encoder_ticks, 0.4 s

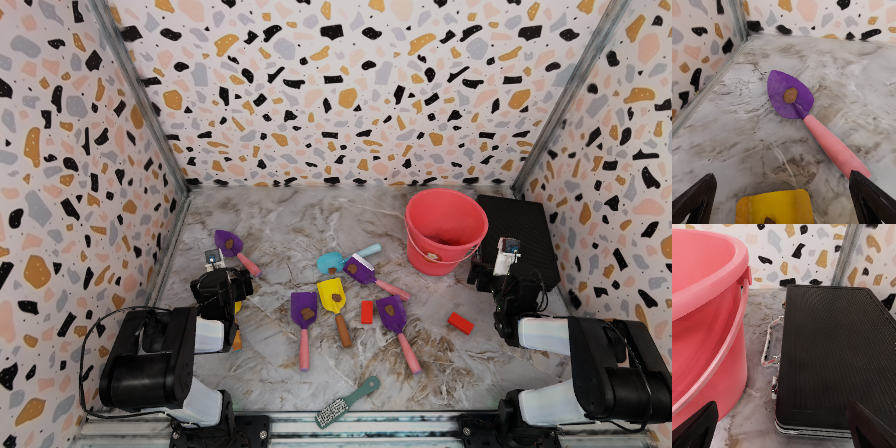R joints -4 84 19 43 5 -1, 369 -350 112, 92 -16 -35, -16 -99 4, 93. L joints 3 88 16 44 -12 -4, 355 357 80, 87 25 -43, 26 -96 -1, 93. Camera -138 67 871, 65 -1 -76, -1 -100 0
2003,3000,2261,2534,2105,2037,93,2082,3045,2233,2545,1917,2002,93

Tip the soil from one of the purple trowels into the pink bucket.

2045,2925,2222,2437,2128,2047,46,2082,3045,2233,2545,1917,2002,93
